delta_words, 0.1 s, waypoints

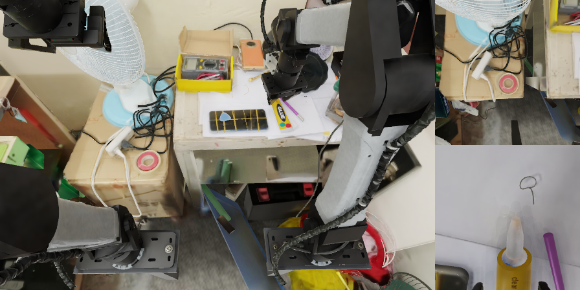R 165 508 470, 1 99 15, 97 -5 25, 40. L -238 257 361, -1 89 45, 100 1 1, 93. Camera 550, 0 85 53, 100 1 0

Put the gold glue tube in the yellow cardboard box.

R right 5 down 28 tipnear 1 cw 1 open 1 L right 0
